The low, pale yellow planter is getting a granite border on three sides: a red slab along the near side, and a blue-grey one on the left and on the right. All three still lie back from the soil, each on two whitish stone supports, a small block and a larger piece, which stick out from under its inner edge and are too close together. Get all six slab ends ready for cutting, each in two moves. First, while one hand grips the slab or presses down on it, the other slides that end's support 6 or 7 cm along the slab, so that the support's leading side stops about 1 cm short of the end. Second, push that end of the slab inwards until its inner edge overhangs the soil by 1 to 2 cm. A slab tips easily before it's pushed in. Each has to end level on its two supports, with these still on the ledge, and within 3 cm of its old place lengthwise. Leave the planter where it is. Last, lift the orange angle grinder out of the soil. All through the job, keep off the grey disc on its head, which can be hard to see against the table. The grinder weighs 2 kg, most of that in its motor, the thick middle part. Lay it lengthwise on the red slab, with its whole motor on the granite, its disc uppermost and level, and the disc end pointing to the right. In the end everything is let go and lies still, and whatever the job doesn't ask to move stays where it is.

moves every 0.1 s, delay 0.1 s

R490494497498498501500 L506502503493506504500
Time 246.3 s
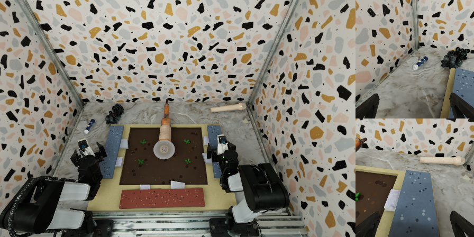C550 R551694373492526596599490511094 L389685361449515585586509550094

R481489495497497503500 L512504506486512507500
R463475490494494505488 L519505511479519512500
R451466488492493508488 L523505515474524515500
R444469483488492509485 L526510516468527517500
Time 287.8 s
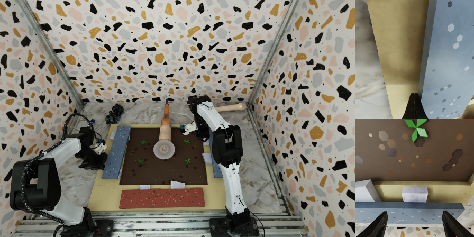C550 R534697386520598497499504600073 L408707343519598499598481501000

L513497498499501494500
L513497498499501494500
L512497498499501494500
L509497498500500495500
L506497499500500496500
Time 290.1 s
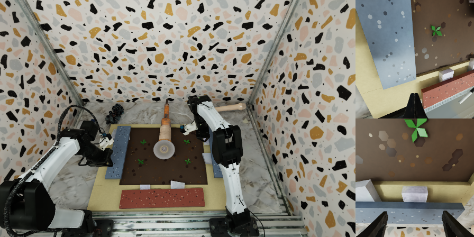C550 R534697386520598497499504600073 L426686338536593502593464492000

L523497506506497499500
L526499507506496499500
L533499507507497498500
L526498509507496498500
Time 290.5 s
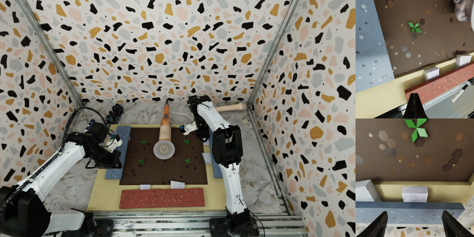C550 R534697386520598497499504600073 L440684334542591503590459488000

L526498512508495498500
L529499513509495498500
L536499513510496497500
L527499515510496498500
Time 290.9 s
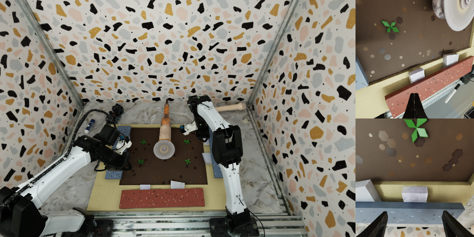C550 R534697386520598497499504600073 L450683332546589504588455486000

L527499519511494498500
L530499520511494497500
L537500520512495497500
L529501521511494498500
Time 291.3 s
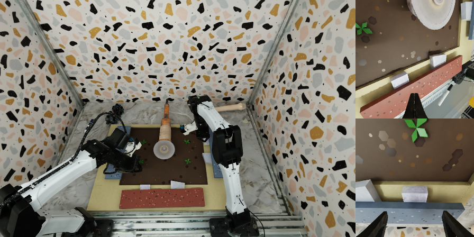C550 R534697386520598497499504600073 L461682331552585506585450482000

L530503524511493498500
L533503525512493497500
L540503524513494497500
L532502524513494497500
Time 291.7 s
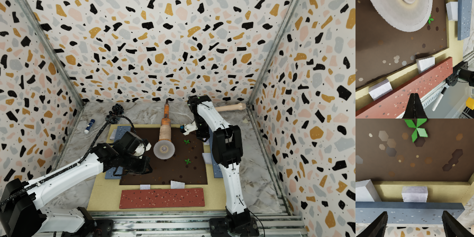C550 R534697386520598497499504600073 L473682329556583508582447478000

L533500526513493496500
L537498528514493495500
L544499527514493494500
L537496527514493494500
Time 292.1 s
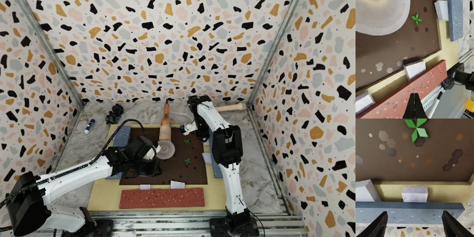C550 R534697386520598497499504600073 L483684328559581509580445475000

L539491530515493492500
L544487532516493491500
L552489531517494490500
L544489530515493491500
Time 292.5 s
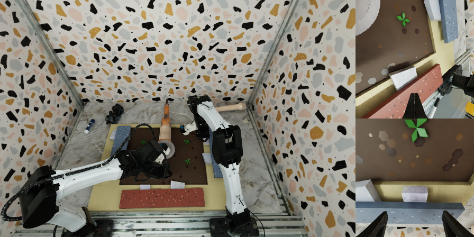C550 R534697386520598497499504600073 L494687328562578510577443472000

L544489531516493490500
L546487533516492489500
L554488532517493488500
L545488530515493489500
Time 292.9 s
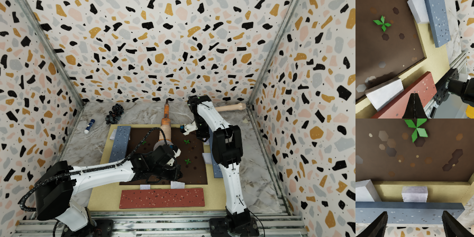C550 R534697386520598497499504600073 L506689328566574513574441468000

L544489531515493488500
L546489533515493487500
L554491532516493487500
L545490530515493488500
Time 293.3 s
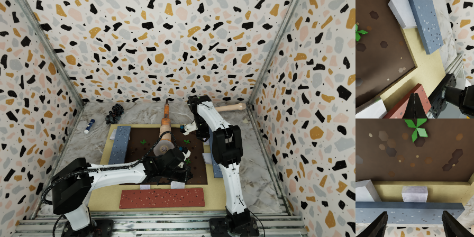C550 R534697386520598497499504600073 L519693329570570515569438463000

L544489530515493488500
L542488531515493487500
L543488532515493487500
L539490529514493488500
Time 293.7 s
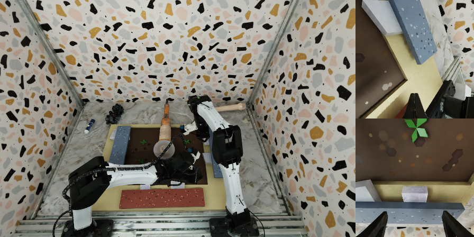C550 R534697386520598497499504600073 L529695329574566516566436459000

L533488528513492489500
L525484529512492490500
L522483529512492490500
L520484528511492491500
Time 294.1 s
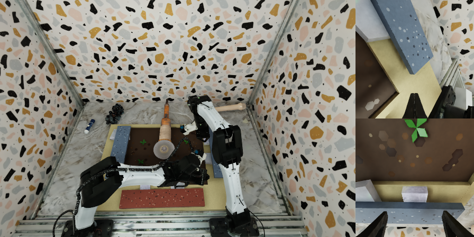C550 R534697386520598497499504600073 L536697330576562517563435457000

L520487528511492491500
L520488526511492492500
L519488526511492492500
L519487526511492492500
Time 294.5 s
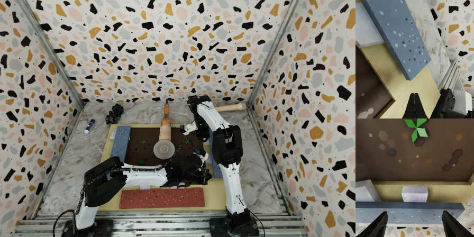C550 R534697386520598497499504600073 L539698330578560518561435456000

L519486526511492492500
L516486526510492492500
L513486526510492493500
L511485526510492493500
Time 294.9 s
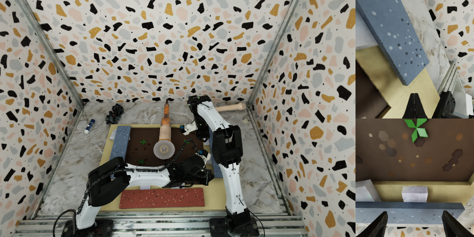C550 R534697386520598497499504600073 L541699331578559519560434455000

L510485526510492493500
L510485526510492493500
L510486525509492493500
L508487523509493494500
L505488518507494495500
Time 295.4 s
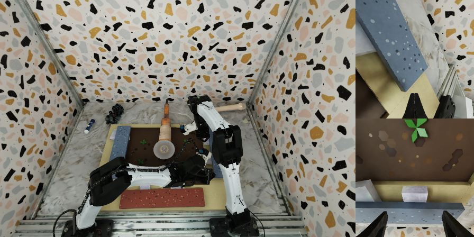C550 R534697386520598497499504600073 L543698333579557522560434454000

L503490513505496497500
L502493508503497498500
L501497504
L499501501
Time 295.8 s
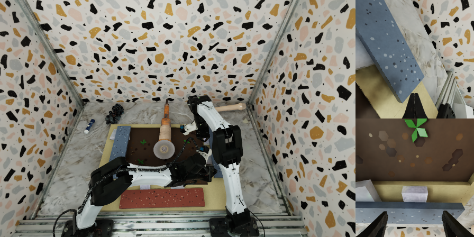C550 R534697386520598497499504600073 L545695336581552528559434453000

L498503500
L499503499
L499503499
L499503499
L499503499
L499502499
L499502499
L499502499
L499502499
L499502499
L499502499
L499502499
L499502499
R502508500500499500500 L500506499
R504517500 L502510500
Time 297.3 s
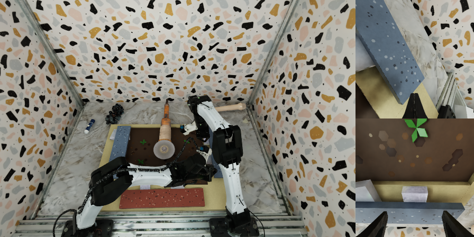C550 R534698386520598496499504600073 L545695336580552529559435453000

R504515501 L502510500
R503513505503498501500 L503510500
R502510508504498501500 L505505500
R502511506504498501500 L506502500
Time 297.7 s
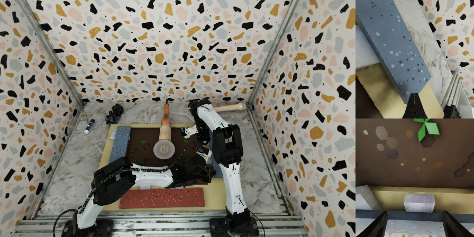C550 R536704384521598494499507600073 L544699336579555528561436454000

R502505507504498501500 L506500500501501497500
R502503507504498501500 L507497500501501496500
R501501508504499501500 L507496500502501496500
R502503506503499501500 L508496501502500496500
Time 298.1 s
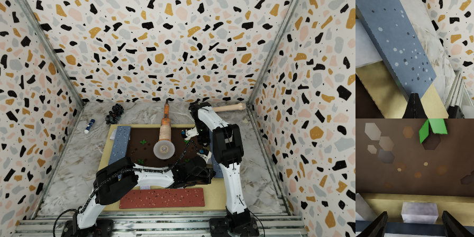C550 R536708384521598494498506600073 L544702336578555528562436454000

R502504505503499501500 L507497500501500497500
R503505504503499501500 L507498500501500497500
R502503505503498501500 L506498500
R500499506503498501500 L506498499
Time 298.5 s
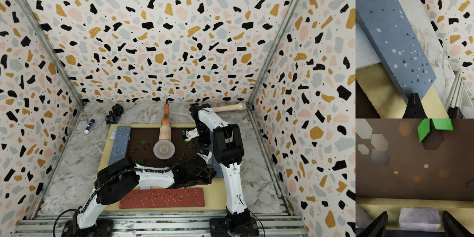C550 R537710384521598494498506600073 L545702336579554528561436454000

R499497506503499501500 L505498499
R499497506503499501500 L505498499
R499497506503499501500 L504498499
R500497505 L504498498
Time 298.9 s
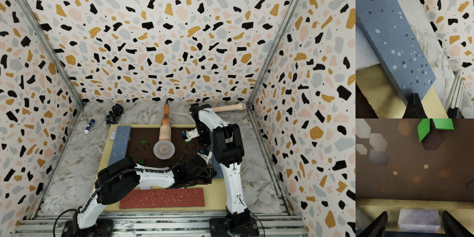C550 R537711385520598495498505600073 L546702337579554529560435454000

R500497503 L503498498
R500496502 L503498499
R500497501 L502498500
R500497500 L501498501
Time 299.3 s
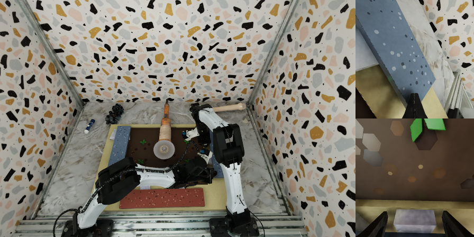C550 R537711386520598497497504600073 L546702337580553529560435453000

R500497500
R500498500
hold
hold
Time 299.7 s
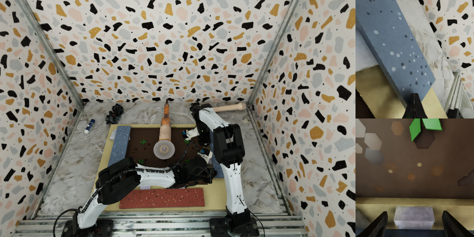C550 R537710386520598497497503600073 L546702337580553529560435454000

hold
R500501499500500500492 L498506499500500501500
R500501499500500500492 L495514498499500504500
R500501499500500500485 L490525496497500507500
R500499501500500500485 L485536494496500511500
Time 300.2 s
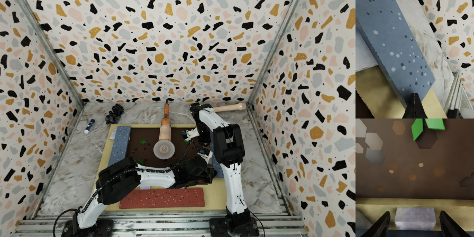C550 R537710385520598497497504600064 L546702337580553529560435454000

R500499501500500500485 L482542493495500513500
R500499501500500500485 L479550491494500516500
R500499501500500500485 L479549491494500516500
R500499500500500500485 L479549491494500516500
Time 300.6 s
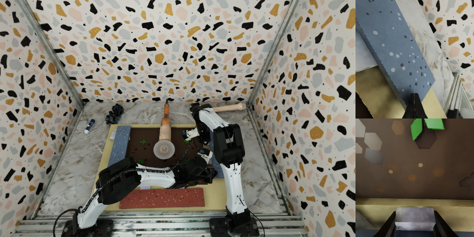C550 R537710386520598497497503600047 L546702337580552529560435454000

R500497502502500498492 L478549492494500516500
R500495503504500495492 L478549492494500516500
R500494507507501495492 L479549492494500516500
R502493512509501494490 L479549491494500516500
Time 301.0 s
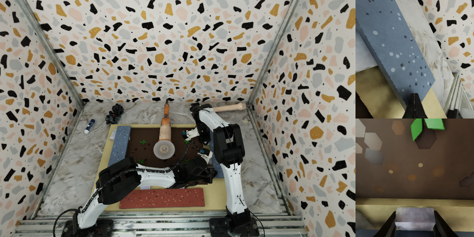C550 R537710386520598497497503600047 L546702337580552529560435454000

R503493518510501494490 L479549491494500516500
R503493525511501495490 L478548491494500516500
R503493531510501495490 L478548492494500516500
R503493535510501495490 L478549492494500516500
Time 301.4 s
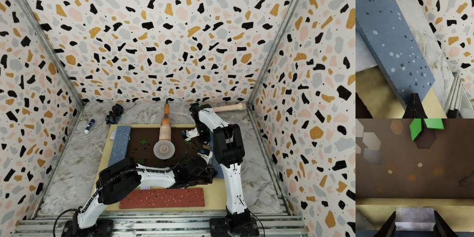C550 R537710386521598498497502600047 L546703337580552529560435454000

R502495533509500496490 L478547492494500516500
R502500525505500496490 L479545491494500515500
R503504521503500496490 L479544491494500515500
R504506520502500496490 L479543492494500515500
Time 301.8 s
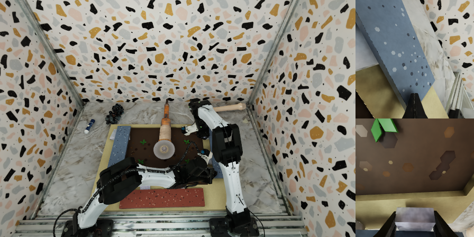C550 R536707393522598505498496600047 L546704337580553528560435454000

R504507516501500496490 L479543492494500515500
R505508513499500496490 L479543492494500515500
R504508513497500496490 L479543491494500515500
R505509513496500497490 L479543491494500515500
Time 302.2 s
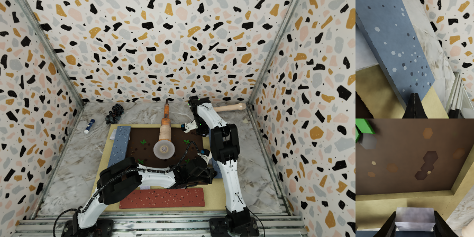C550 R536706398522597505498495600047 L546704337580553528560435454000

R505509509496500497490 L479543491494500515500
R505510502496499497490 L479543492494500515500
R504510499497499497490 L479543492494500515500
R504510499497499497490 L479543491494500515500
